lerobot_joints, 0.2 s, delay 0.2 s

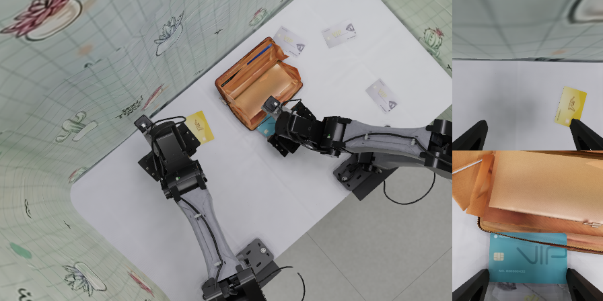R joints 34 68 25 -20 9 23, 217 -106 22, 45 14 -88, 17 -98 -6, 86. L joints -16 86 63 -38 -8 -15, 363 157 126, 50 1 -87, 2 -100 0, 91. Camera 173 115 1280, 7 -5 -100, -65 -76 0
{"right_j1.pos": 33.9, "right_j2.pos": 67.7, "right_j3.pos": 25.0, "right_j4.pos": -19.6, "right_j5.pos": 8.7, "right_j6.pos": 23.1, "right_grip.pos": 93, "left_j1.pos": -15.8, "left_j2.pos": 85.8, "left_j3.pos": 63.4, "left_j4.pos": -38.0, "left_j5.pos": -7.7, "left_j6.pos": -15.0, "left_grip.pos": 99}

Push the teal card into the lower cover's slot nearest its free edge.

{"right_j1.pos": 32.7, "right_j2.pos": 71.1, "right_j3.pos": 27.0, "right_j4.pos": -17.8, "right_j5.pos": 8.6, "right_j6.pos": 22.2, "right_grip.pos": 86, "left_j1.pos": -15.8, "left_j2.pos": 85.8, "left_j3.pos": 63.4, "left_j4.pos": -38.0, "left_j5.pos": -7.7, "left_j6.pos": -15.0, "left_grip.pos": 100}
